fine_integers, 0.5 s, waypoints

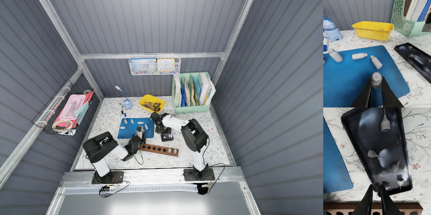R 300 -70 43, 14 -2 -99, -21 -98 -1, 15. L 306 87 47, 90 -25 -36, -27 -96 2, 20. Camera -130 -60 892, 63 -1 -77, -3 -100 -1
29968,-7012,4297,31099,-3311,2204,1463,30566,8668,4654,24443,-3178,16705,1959

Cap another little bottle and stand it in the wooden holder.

24435,-4336,15675,30628,-12422,-4651,888,25337,2291,9618,19094,-7954,16021,1474
